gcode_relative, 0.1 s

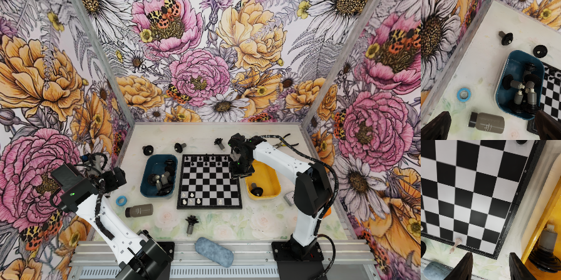R 292 -72 110, -2 16 -99, 23 -96 -16, 42. L 207 435 255, 69 9 -72, 35 -91 22, 92. Camera -129 61 887, 64 -1 -77, 0 -100 1

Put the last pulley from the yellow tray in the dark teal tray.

T1 G91 G1 X-0.3 Y-10.2 Z-1.4 A-0.5 B1.1 C-1.0 S43.0
